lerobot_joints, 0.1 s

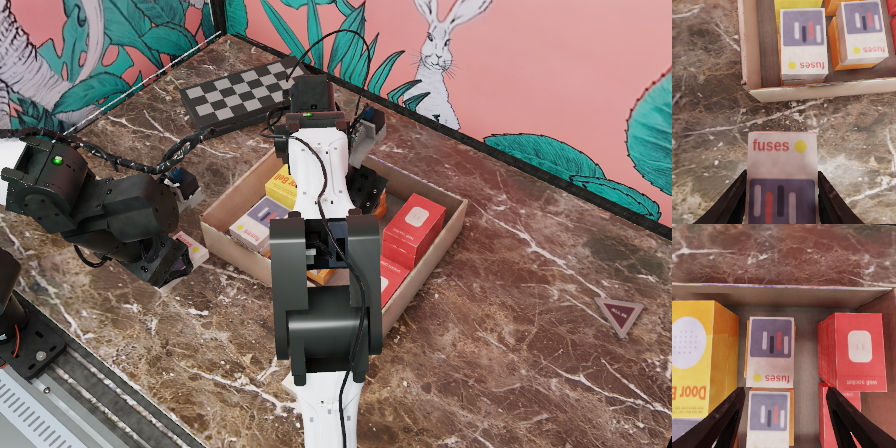R joints 41 125 109 -48 19 33, 438 -4 110, 52 2 -85, 5 -100 0, 75. L joints -55 69 44 -46 -23 -49, 196 137 98, 49 -2 -87, -4 -100 0, 57. Camera -98 -377 813, 52 39 -76, 60 -80 0
{"right_j1.pos": 41.1, "right_j2.pos": 124.8, "right_j3.pos": 109.4, "right_j4.pos": -48.0, "right_j5.pos": 19.1, "right_j6.pos": 33.0, "right_grip.pos": 79, "left_j1.pos": -54.9, "left_j2.pos": 69.4, "left_j3.pos": 43.9, "left_j4.pos": -45.6, "left_j5.pos": -23.1, "left_j6.pos": -48.7, "left_grip.pos": 60}

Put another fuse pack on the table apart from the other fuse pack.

{"right_j1.pos": 40.8, "right_j2.pos": 130.1, "right_j3.pos": 118.7, "right_j4.pos": -49.2, "right_j5.pos": 21.0, "right_j6.pos": 31.5, "right_grip.pos": 78, "left_j1.pos": -55.3, "left_j2.pos": 70.1, "left_j3.pos": 43.5, "left_j4.pos": -44.1, "left_j5.pos": -26.3, "left_j6.pos": -50.1, "left_grip.pos": 52}
